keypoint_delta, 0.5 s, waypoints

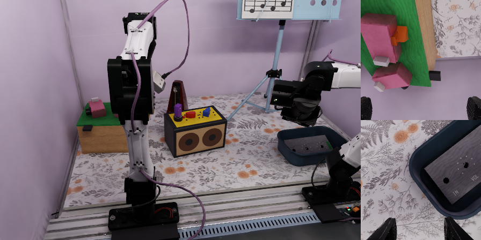R 380 485 803, 16 75 64, 90 15 -40, 34. L -161 401 847, -35 91 23, -12 20 -97, 71. Camera 688, 0 52 85, 100 -1 0

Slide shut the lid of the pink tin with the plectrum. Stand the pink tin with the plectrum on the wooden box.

R500500500504501498496500501 L498504501495499492497501501
